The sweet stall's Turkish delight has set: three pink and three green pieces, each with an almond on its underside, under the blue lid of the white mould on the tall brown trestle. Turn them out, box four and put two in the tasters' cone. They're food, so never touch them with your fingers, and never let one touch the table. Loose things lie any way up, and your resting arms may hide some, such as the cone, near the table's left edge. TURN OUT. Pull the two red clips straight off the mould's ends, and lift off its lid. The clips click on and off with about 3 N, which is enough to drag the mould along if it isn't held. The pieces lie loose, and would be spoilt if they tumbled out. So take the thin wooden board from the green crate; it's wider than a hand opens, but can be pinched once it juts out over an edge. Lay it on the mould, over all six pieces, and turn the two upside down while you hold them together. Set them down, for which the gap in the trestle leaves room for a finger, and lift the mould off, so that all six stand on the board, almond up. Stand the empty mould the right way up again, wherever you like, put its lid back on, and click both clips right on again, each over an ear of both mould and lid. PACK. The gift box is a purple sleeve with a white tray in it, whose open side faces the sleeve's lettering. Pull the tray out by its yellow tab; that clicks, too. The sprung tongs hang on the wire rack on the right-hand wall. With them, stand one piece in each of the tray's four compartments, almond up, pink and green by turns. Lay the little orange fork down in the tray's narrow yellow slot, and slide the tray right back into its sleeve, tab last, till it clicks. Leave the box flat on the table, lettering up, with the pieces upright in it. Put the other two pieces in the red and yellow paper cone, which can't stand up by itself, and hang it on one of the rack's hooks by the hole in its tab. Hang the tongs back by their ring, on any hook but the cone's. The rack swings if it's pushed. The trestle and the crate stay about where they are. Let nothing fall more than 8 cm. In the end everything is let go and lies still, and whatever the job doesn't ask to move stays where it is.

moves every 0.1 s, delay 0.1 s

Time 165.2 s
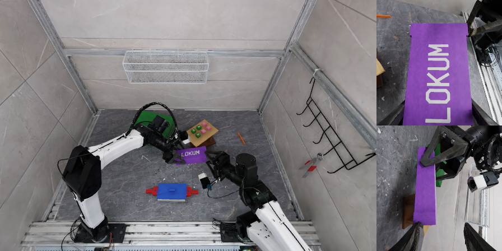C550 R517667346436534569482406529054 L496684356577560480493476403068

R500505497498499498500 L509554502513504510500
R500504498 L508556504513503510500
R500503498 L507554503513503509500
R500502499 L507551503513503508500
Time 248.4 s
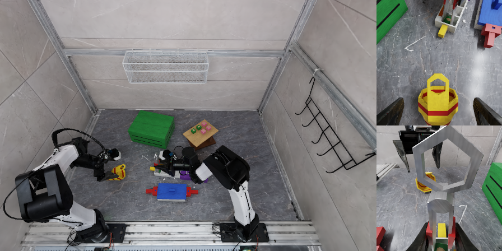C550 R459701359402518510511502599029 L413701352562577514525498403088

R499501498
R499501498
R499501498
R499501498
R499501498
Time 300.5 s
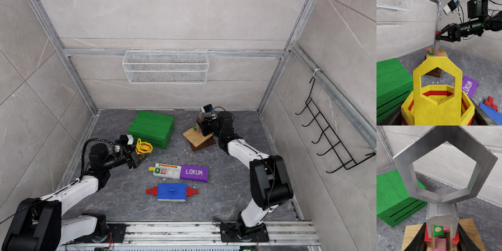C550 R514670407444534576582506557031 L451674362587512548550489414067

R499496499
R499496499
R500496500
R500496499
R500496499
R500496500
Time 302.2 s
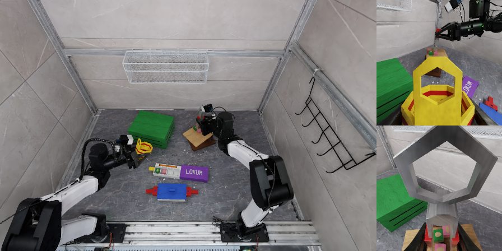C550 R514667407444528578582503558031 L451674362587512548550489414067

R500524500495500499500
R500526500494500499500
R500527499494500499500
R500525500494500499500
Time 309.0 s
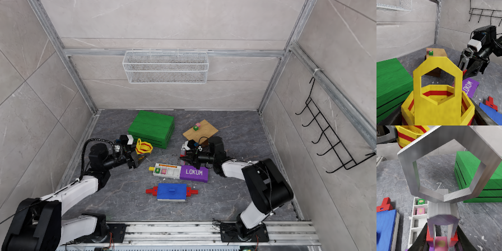C550 R491691365408532523526504597026 L451674362587512548550489414067

R500505495498497499500
R500504496
R500503498
R501502500
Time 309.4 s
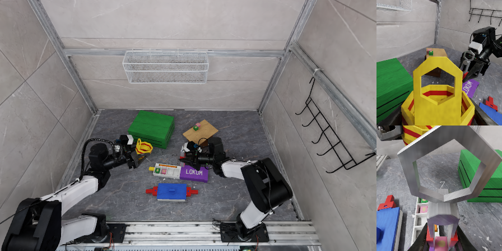C550 R490692363408533520523505597026 L451674362587512548550489414067

hold
hold
R500499502
R500498502
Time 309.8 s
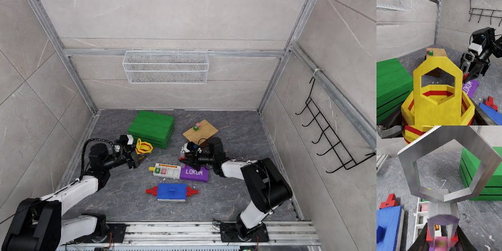C550 R490693363408534519522506597026 L451674362587512548550489414067

R500498502
R500498502
R500498502
R500497502
R494497497501499501500
R488497491502497501500
R485497487502495501500
R484498487502495501500
R488498490502496500500
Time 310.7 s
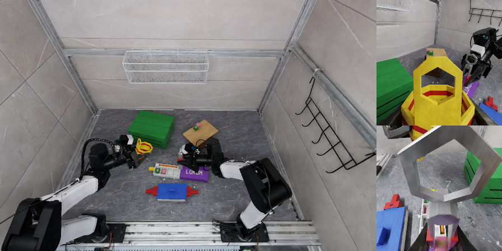C550 R487693360407533515518506598026 L451674362587512548550489414067

R492498494
R493498495
R493498496502498500500
R493498495
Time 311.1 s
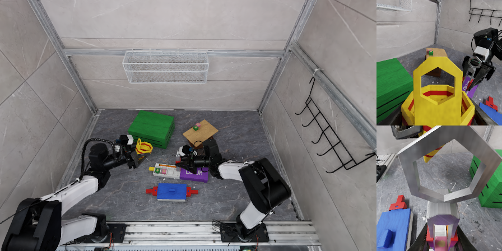C550 R485693357406533512515506599026 L451674362587512548550489414067

R493499495502498500500
R492499494
R493498496
R495499499
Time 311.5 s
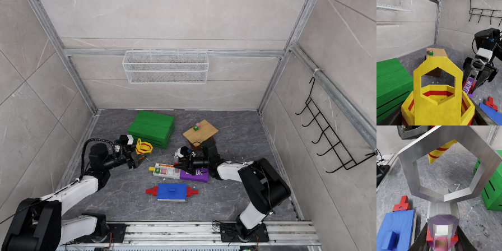C550 R483693355406533509512506599026 L451674362587512548550489414067

R498499502
R499499503
R499499503
R499499503
R499499502
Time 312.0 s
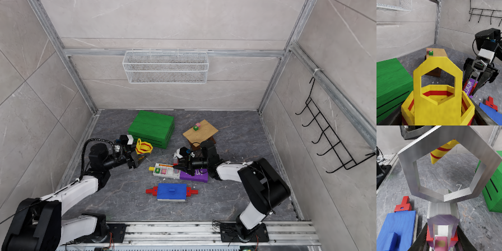C550 R482693354406533509511505599026 L451674362587512548550489414067

hold
hold
hold
hold
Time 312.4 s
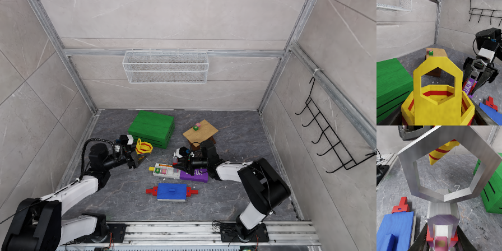C550 R482693355406533511512504599026 L451674362587512548550489414067

hold
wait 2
R499504501502499501500
R498508504504499503500
R498513503503499503500
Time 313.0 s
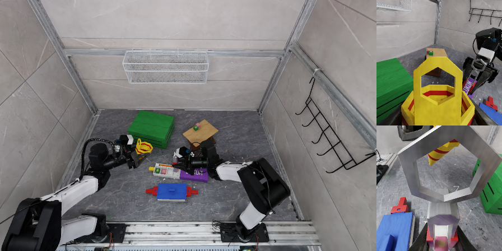C550 R481693356406532511513502599026 L451674362587512548550489414067

R500515500
R500509499
R500505499501499501500
R501505498499499500500
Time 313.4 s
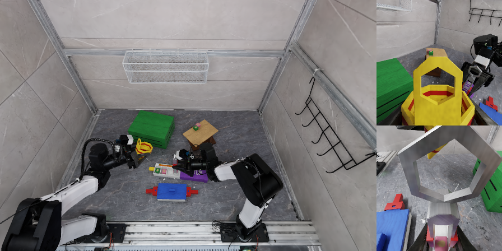C550 R481697356406531512513501599026 L451674362587512548550489414067

R502508496
R503511495497499499500
R503513494496499498500
R503510495496499499500
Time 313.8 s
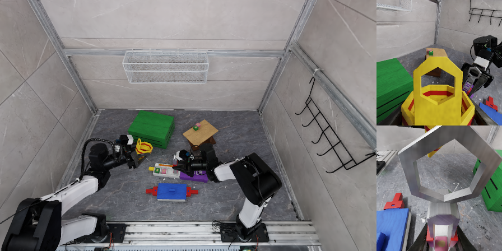C550 R481699356406532511513501599026 L451674362587512548550489414067

R502507496497499499500
R502506496
R502505497
R502505497
R502505497
R502504497
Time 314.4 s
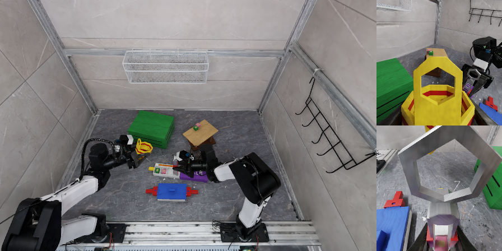C550 R481700356406532511513502599026 L451674362587512548550489414067

R501503497
R501502497
R501502497
R501502498
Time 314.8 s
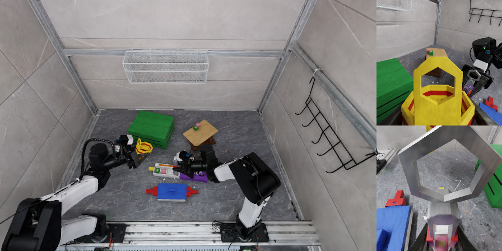C550 R481701355406533510512504599026 L451674362587512548550489414067

hold
hold
hold
hold
R500499500501500500514
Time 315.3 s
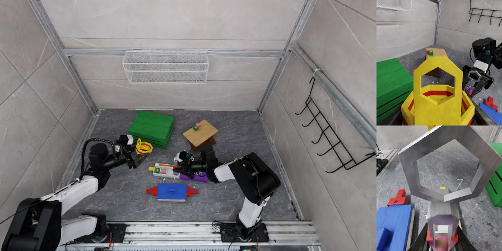C550 R482701354406533509511504599026 L451674362587512548550489414067

R500499500
R500500500500500500496
R500500501500500500490
R500500501500500500495
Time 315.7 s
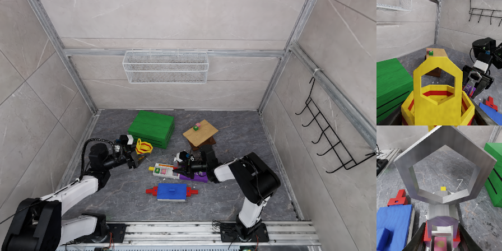C550 R482701354406533509511505599032 L451674362587512548550489414067

hold
hold
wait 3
R499489500
R499479500
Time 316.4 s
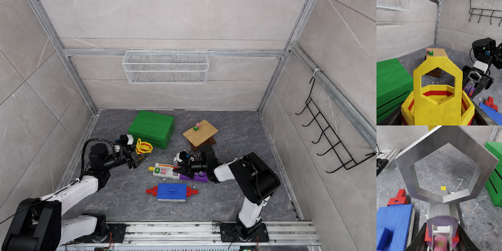C550 R482701354406533509511505599031 L451674362587512548550489414067

R499469501
R499459503503500502500
R499457505504502502500
R501461505502503501500
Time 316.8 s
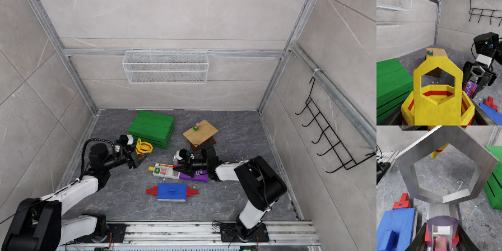C550 R482695354406534509511506599031 L451674362587512548550489414067

R504465509501509500500
R507466516500514500500
R510466523500521500500
R512465530501526501500
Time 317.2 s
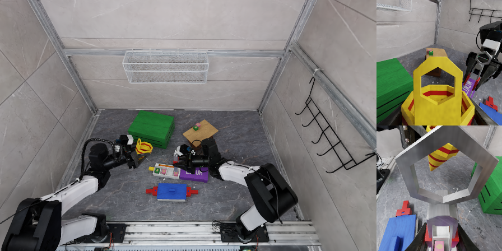C550 R483687355407533514516505599031 L451674362587512548550489414067

R514464533501529501500
R515463536501531501500
R515462536501532502500
R516460536502533502500
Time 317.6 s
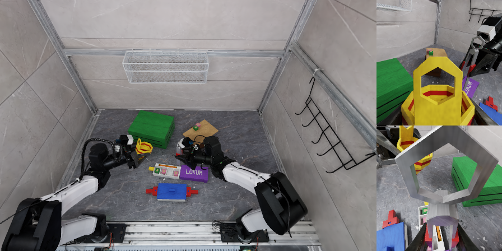C550 R487680362413535535539506592031 L451674362587512548550489414067

R517460535502533503500
R519459535503533503500
R520459535503534503500
R521459535504534503500
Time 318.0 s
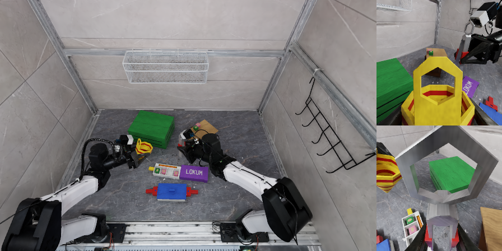C550 R490674370426537556562505578031 L451674362587512548550489414067

R522460534504534504500
R524462534504534504500
R525466533504534504500
R524471533504534503500
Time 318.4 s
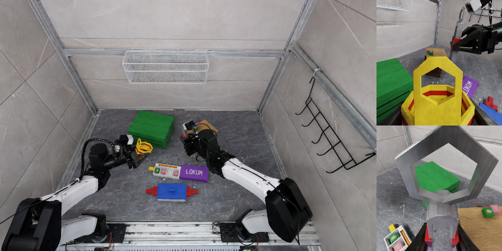C550 R495667378444536574581504559031 L451674362587512548550489414067

R524476532503535503500
R525478531503535503500
R526478530504535504500
R527478529505535504500
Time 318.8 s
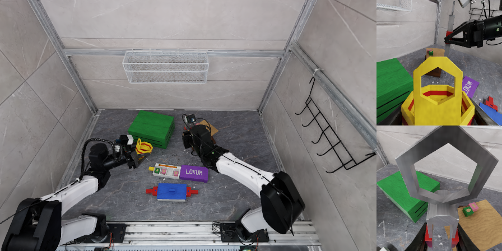C550 R499665387467538586594503535031 L451674362587512548550489414067

R527480528505535504500
R527480526506534504500
R527481525506535504500
R528480524506535503500
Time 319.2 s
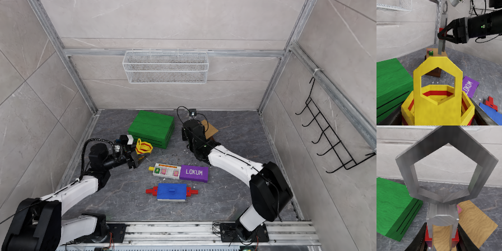C550 R504664395492538592600503508031 L451674362587512548550489414067

R527481523506534503500
R528482520505534502500
R527485516505532502500
R525487514505531501500
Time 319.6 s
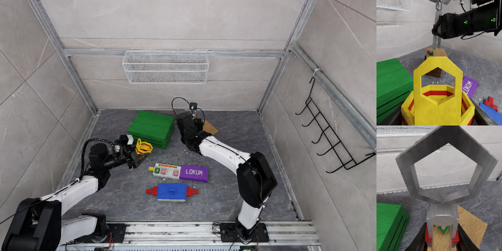C550 R508663403516537592598503481031 L451674362587512548550489414067

R521490509505529501500
R516492506505527500500
R514493502504525499500
R513494500504523498500
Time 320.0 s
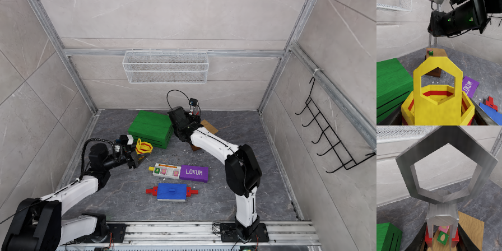C550 R509663409535537586592505460031 L451674362587512548550489414067

R511494498504522498500
R510494497504521497500
R510496496504520496500
R511498494504517495500
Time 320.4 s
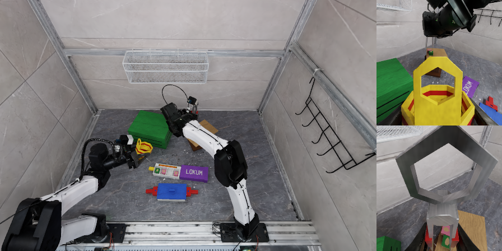C550 R509665412548538579584507446031 L451674362587512548550489414067

R512497491504514494500
R512496490504510493500
R511493492505508494500
R509492493506506494500
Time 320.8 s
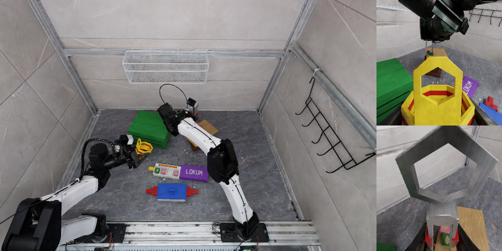C550 R509669411555540574579506439031 L451674362587512548550489414067

R508494495506505494500
R508495495506505494500
R507492496506505494500
R506487497507505495500
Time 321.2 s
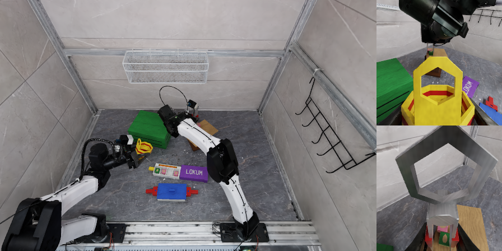C550 R510671411556540573578505438031 L451674362587512548550489414067

R506486497507504495500
R506487497506504495500
R506487497506504495500
R506487496506504495500
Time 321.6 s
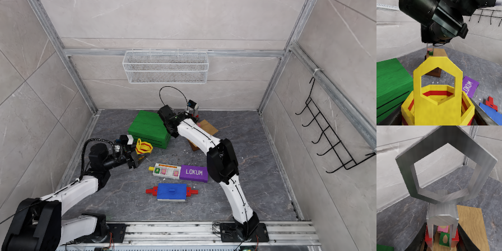C550 R510670411556539573578506437031 L451674362587512548550489414067

R506488497505503495500
R505491497503503496500
R504493498502502498500
R503494499
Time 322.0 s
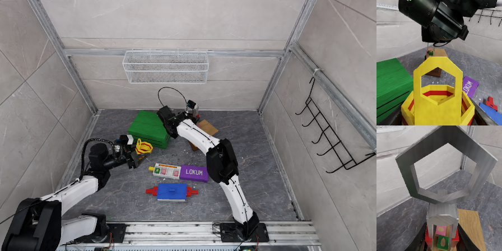C550 R511669410559534573576505436031 L451674362587512548550489414067

R501496500
R500497500 L500500500500500500490
R500497500 L500500500500500500504
R500497500
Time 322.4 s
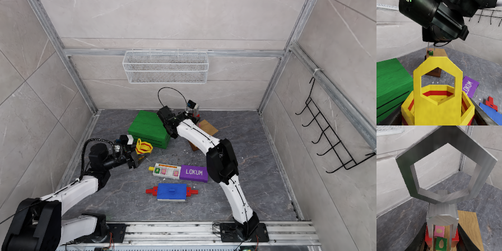C550 R511668410560532573576504435031 L451674362587512548550489414067

R500497500
R500498500
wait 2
R502501502501500501500
R503503503502501500500
R505505504
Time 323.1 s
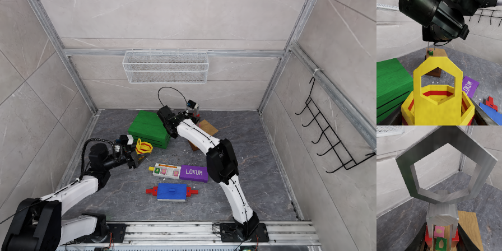C550 R511668410560532573576505435031 L451674362587512548550489414067

R505506503
R505505501
R504501500
R504500500
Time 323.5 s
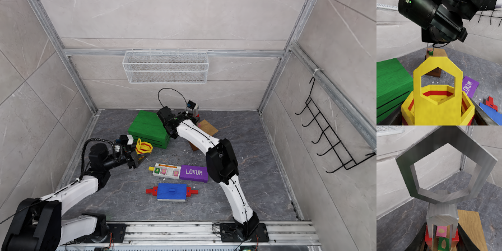C550 R511669410560532573576507435031 L451674362587512548550489414067

R504500500
R504500500
R504500500
R504498500
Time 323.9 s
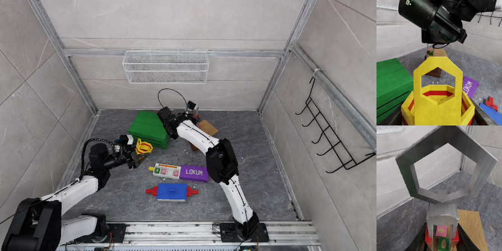C550 R511670410560532573576506435031 L451674362587512548550489414067

R503497500
R502497500
hold
hold
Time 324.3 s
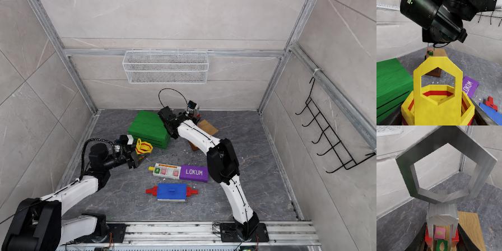C550 R512669410561531573576506435031 L451674362587512548550489414067

R499502500
L500500500500500500490
L500500500500500500504
hold
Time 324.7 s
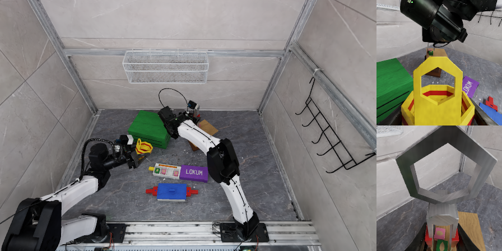C550 R512669410561531573576506435031 L451674362587512548550489414067

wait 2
R498503501501500501500
R497506502502500502500
R498509502502500502500
R498511502
